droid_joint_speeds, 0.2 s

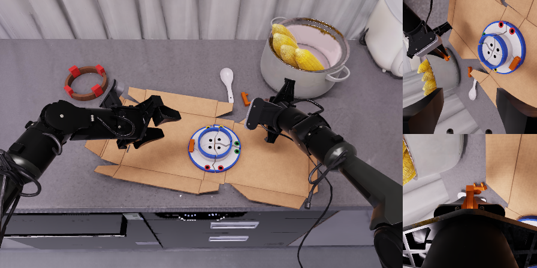R joints 15 93 -59 -23 9 -45, 448 -199 113, 79 12 -60, -61 24 -76, 11. L joints -16 86 -70 -51 51 -11, 328 64 204, 36 -73 -58, -12 58 -80, 65. Camera -8 -2 711, 52 -2 -85, -3 -100 0

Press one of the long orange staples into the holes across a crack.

[-0.06, -0.23, 0.29, 0.04, -0.72, -1.38, 1.00, -0.31, 0.62, -0.28, -0.77, 0.30, -0.05, 0.24]
